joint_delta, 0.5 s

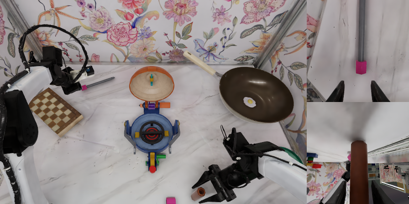R joints 12 75 32 -59 -52 75, 104 -146 73, -29 74 -60, -93 -37 0, 41. L joints 7 130 105 -35 10 69, 555 342 63, 51 -11 -85, -80 -44 -42, 43. Camera 8 8 696, 58 -1 -81, 0 -100 1

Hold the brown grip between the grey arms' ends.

R501502500500500498487 L497533511515494504501
